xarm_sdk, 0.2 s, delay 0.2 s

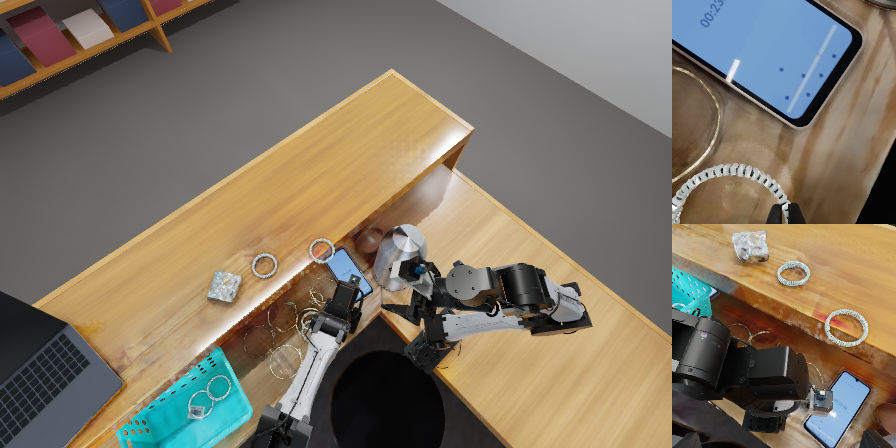R 146 -204 386, 72 47 -52, 54 -84 -1, 79. L 226 -157 64, 17 -37 -91, -91 -41 0, 5. Camera 68 21 1092, 34 -30 -89, -67 -75 0
right.set_servo_cartesian([146.4, -203.7, 385.6, -179.2, -58.8, 32.1])
right.set_gripper_position(706)
left.set_servo_cartesian([225.6, -157.0, 63.7, -179.9, -24.1, -65.9])
left.set_gripper_position(45)

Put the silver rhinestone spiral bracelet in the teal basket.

right.set_servo_cartesian([146.5, -203.6, 385.3, -179.2, -58.8, 32.0])
right.set_gripper_position(713)
left.set_servo_cartesian([223.4, -123.5, 92.8, -179.4, -24.7, -65.5])
left.set_gripper_position(0)
